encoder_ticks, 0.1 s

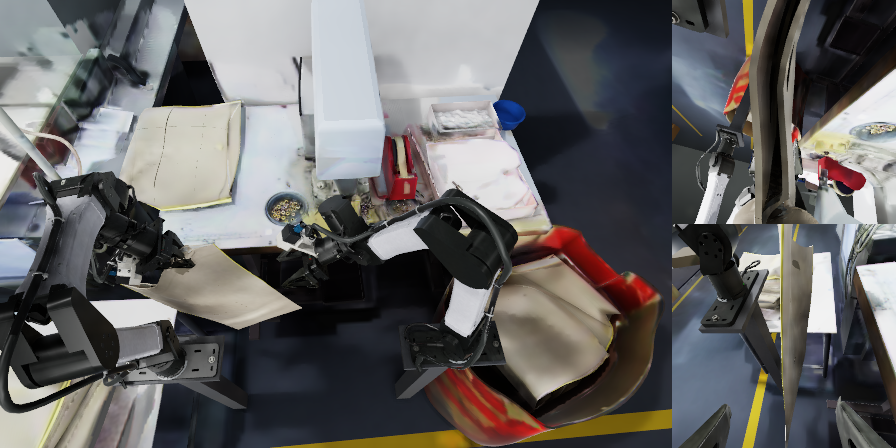R joints 47 101 40 21 -49 -20, 171 59 86, -21 89 -40, 97 15 -18, 69. L joints 12 71 60 -90 34 -91, 160 245 175, -5 -58 -81, 95 21 -21, 8. Camera -193 -36 878, 52 -3 -85, -5 -100 0
2580,3196,2507,2290,1488,1818,69,2181,2861,2729,1021,2438,1016,8

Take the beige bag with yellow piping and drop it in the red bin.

2583,3197,2517,2287,1495,1820,69,2181,2861,2729,1021,2438,1016,0
